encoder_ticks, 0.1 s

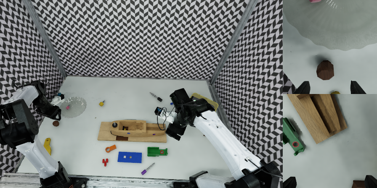R joints 23 73 68 -69 0 -41, 237 -201 176, 24 10 -97, 88 -44 17, 91. L joints 26 109 84 -63 1 43, 324 459 73, 2 0 -100, -30 -96 0, 55. Camera -110 -51 817, 65 2 -76, 4 -100 1
2312,2878,2827,1258,2048,1579,91,2344,3283,2999,1328,2059,2538,55

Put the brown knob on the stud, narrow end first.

2312,2878,2827,1258,2048,1579,92,2358,3288,2989,1333,2054,2524,55
